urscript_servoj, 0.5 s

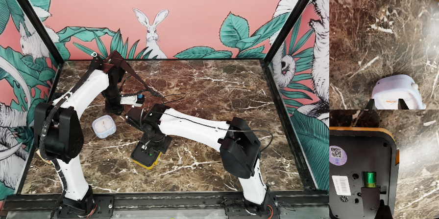R joints 59 119 98 -68 -1 87, 199 46 78, -1 2 -100, -46 -89 -2, 1. L joints -16 111 94 -72 -1 68, 355 206 109, 0 0 -100, -100 -10 0, 26. Camera -83 20 836, 52 -1 -85, -1 -100 0
servoj([1.0335, 2.0767, 1.7162, -1.1938, -0.0140, 1.5203]) # right
rq_move(253) # right
servoj([-0.2711, 1.9456, 1.6371, -1.2590, -0.0132, 1.1911]) # left
rq_move(185) # left

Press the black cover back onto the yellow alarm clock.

servoj([1.0322, 2.1041, 1.7176, -1.1642, 0.0050, 1.5360]) # right
rq_move(255) # right
servoj([-0.2711, 1.9520, 1.6410, -1.2590, -0.0132, 1.1823]) # left
